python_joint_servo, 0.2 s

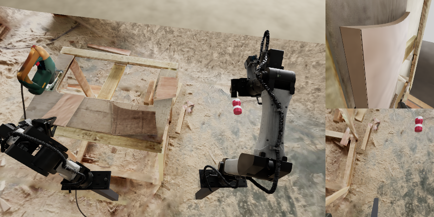R joints -13 76 98 -83 -6 -11, 276 -356 995, 48 -1 -88, -1 -100 1, 94. L joints 62 83 41 -30 56 -24, 248 473 788, 81 -25 -53, 52 -10 85, 32. Camera -177 -20 1640, 50 -2 -87, -2 -100 1
right.servo_j([-0.227, 1.332, 1.708, -1.449, -0.098, -0.192])
right.gripper.move(0.094)
left.servo_j([1.080, 1.451, 0.714, -0.524, 0.986, -0.419])
left.gripper.move(0.032)

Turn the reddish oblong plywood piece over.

left.servo_j([1.037, 1.485, 0.696, -0.497, 0.897, -0.462])
left.gripper.move(0.036)
